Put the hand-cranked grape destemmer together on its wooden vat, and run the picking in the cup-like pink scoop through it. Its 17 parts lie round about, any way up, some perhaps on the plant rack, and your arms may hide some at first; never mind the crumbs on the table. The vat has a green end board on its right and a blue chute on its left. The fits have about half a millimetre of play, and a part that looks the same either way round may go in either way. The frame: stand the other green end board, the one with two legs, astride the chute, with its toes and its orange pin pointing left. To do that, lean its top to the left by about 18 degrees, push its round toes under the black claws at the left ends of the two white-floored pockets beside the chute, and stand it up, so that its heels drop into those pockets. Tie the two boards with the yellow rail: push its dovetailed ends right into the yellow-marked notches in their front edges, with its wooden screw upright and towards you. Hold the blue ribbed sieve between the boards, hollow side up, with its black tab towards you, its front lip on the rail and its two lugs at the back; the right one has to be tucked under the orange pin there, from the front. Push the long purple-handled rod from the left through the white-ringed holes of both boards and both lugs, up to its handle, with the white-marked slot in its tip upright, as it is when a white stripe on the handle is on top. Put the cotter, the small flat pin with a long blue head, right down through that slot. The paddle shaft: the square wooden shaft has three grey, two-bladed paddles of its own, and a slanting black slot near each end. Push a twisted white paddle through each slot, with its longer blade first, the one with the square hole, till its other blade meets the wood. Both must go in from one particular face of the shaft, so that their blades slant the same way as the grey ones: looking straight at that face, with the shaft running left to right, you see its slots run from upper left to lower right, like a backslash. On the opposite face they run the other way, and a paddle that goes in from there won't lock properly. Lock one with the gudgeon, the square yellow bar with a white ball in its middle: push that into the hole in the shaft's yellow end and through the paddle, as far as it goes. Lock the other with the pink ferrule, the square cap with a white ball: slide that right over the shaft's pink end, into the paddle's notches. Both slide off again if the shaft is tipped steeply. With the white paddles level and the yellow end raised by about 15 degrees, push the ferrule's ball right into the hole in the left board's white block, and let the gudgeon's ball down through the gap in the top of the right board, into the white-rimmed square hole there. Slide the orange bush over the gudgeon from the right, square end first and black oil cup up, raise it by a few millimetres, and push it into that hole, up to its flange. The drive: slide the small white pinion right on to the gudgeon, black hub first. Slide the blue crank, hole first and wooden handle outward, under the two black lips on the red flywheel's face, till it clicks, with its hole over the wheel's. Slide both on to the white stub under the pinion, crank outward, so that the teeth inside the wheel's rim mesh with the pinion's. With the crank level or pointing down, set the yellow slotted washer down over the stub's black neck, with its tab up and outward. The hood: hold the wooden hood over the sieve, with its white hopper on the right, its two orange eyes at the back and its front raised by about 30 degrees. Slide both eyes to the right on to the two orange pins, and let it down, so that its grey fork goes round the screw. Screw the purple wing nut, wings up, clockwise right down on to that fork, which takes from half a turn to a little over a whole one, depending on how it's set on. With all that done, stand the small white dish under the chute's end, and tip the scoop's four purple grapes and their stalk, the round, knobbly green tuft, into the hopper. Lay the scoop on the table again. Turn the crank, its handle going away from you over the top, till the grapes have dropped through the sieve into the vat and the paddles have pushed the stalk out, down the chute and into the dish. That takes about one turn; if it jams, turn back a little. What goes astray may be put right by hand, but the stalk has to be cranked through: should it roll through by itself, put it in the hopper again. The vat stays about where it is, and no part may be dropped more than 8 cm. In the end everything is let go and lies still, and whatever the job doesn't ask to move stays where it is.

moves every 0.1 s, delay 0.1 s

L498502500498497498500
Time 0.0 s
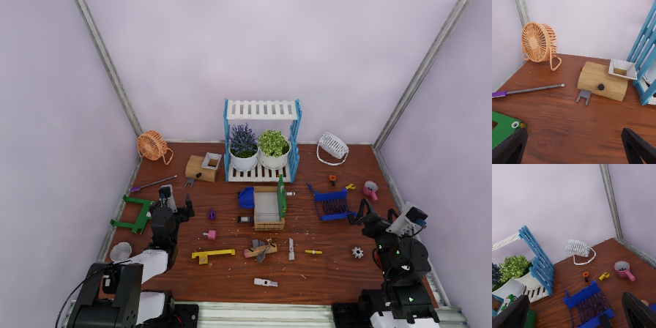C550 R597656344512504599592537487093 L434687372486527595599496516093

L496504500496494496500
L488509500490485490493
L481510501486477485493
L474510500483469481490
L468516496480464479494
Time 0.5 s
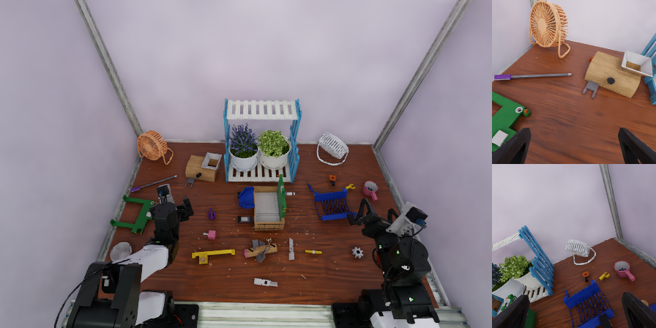C550 R597656344512504599592537487093 L430691372477539589595489529085

L466524491477461478491
L467532487474461478493
L467535483472461478490
L466533480472460478493
L468530479472461479491
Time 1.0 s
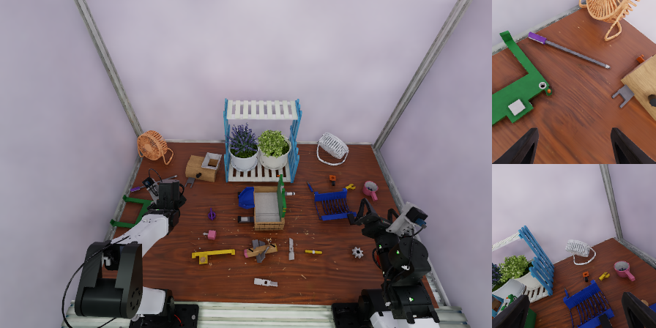C550 R597656344512504599592537487093 L420698374460568561569479569070

L471529477472461479494
L475527476473463479491
L480526475474465478494
L487521475478472482495
L494515476482479486500
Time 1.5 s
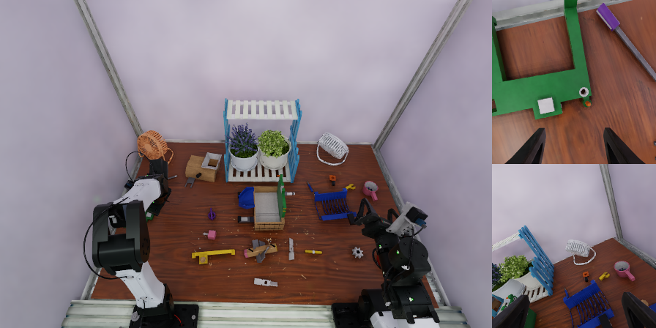C550 R597656344512504599592537487093 L407707373461590519526491596057

L500509477487488491500
L502504482491493494500
L502502486494496497500
L500500491495497498500
L499500493496497499500
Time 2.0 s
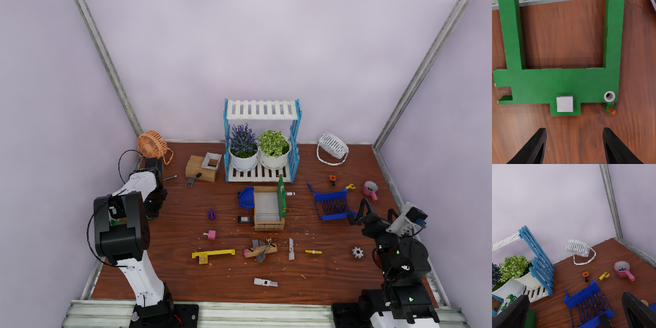C550 R597656344512504599592537487093 L406710368469595506514499599056

L499499494497498500500
L499500494497498500500
L499501495
L499501497
hold
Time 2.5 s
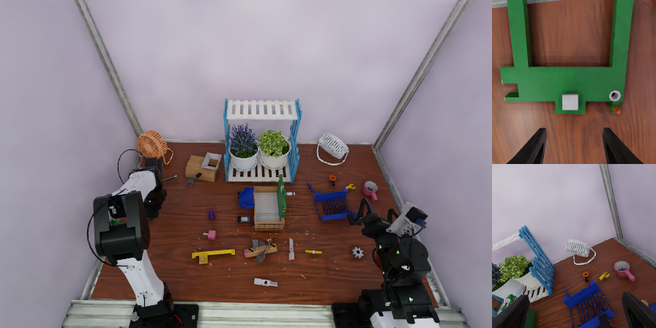C550 R597656344512504599592537487093 L407710367470595503512501599056

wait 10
L497503500
L496507499501500500500
L494512498
L494515497501500500500
L496518495
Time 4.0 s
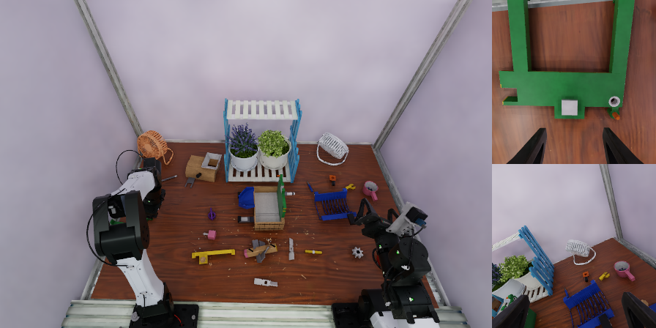C550 R597656344512504599592537487093 L405710367469595503510500599056

L499515495
L499513496
L499513497
L498514496
L499514495
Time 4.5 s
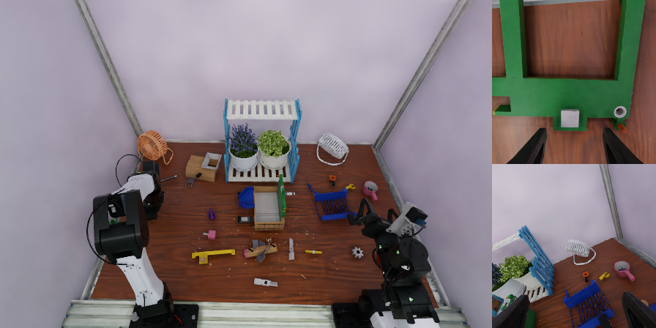C550 R597656344512504599592537487093 L404714367469595504509498600056

L500513494
L501510495
L501508495
L501507494
L501507494
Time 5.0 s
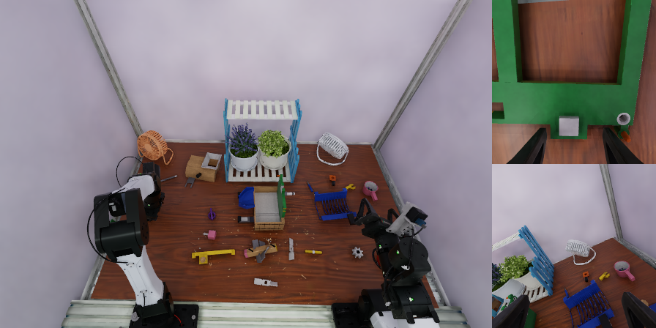C550 R597656344512504599592537487093 L403716367468595505509498600056

L502507494498502499500
L502507494498502499500
L502506494
L501503497
hold
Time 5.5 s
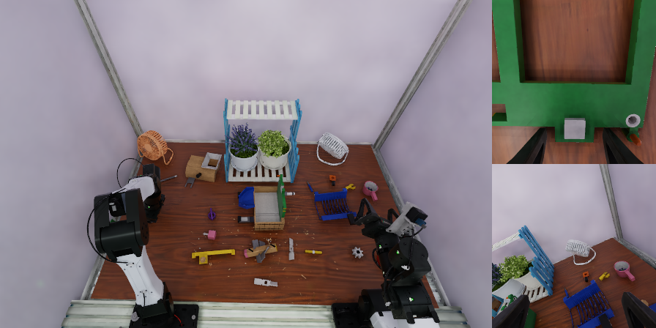C550 R597656344512504599592537487093 L403718366469595503511500599056

hold
hold
hold
L502500500500500499460
L501500500500500499460
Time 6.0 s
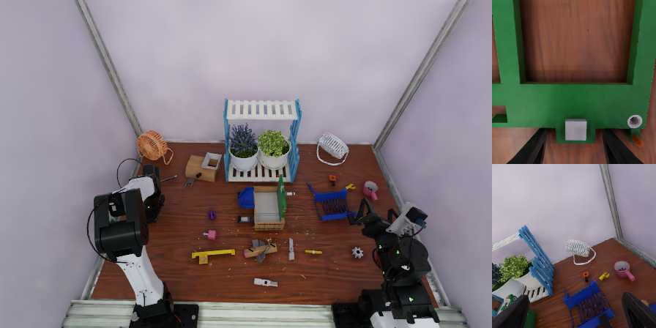C550 R597656344512504599592537487093 L403718366469595503511500599046

L501500500500500499464
L501500500500500499466
L501500500500500499466
L501500500500500499466
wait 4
R492501500499499500500 L506497500
R483502501499498501500 L510493501
